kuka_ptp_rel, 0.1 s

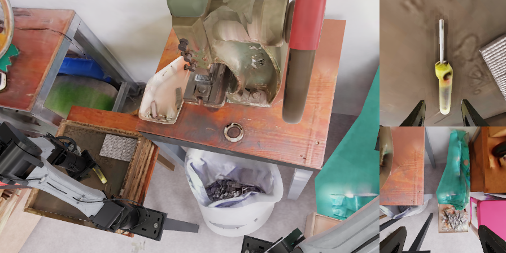R joints -41 90 110 -88 -17 -36, 276 -391 320, 46 -2 -89, -2 -100 1, 92. L joints 66 123 53 -22 0 12, 119 486 -99, -2 -4 -100, 81 -58 1, 46. Camera 43 -188 870, 29 32 -90, 25 -93 -25

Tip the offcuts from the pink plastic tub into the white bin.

L: PTP_REL {A1 -1.49, A2 -3.68, A3 -1.23, A4 -1.44, A5 0.93, A6 0.18}
L: GRIP(47.4)
